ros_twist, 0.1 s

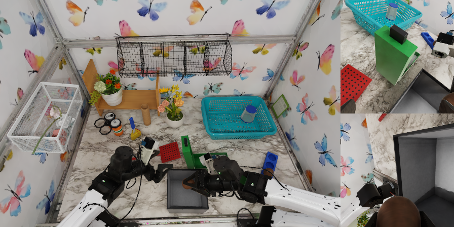R 132 -7 158, 18 82 -55, -12 -53 -84, 41. L 214 91 203, 46 -81 -36, -78 -56 28, 91. Camera -132 63 886, 65 -1 -76, -2 -100 -1

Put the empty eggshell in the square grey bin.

right_twist: {linear: {x: -0.013, y: 0.006, z: -0.024}, angular: {x: -0.04, y: 0.00, z: 0.03}}
right_gripper: {position: 0.036}
left_twist: {linear: {x: 0.000, y: 0.000, z: 0.000}, angular: {x: 0.00, y: 0.00, z: 0.00}}
left_gripper: {position: 0.091}
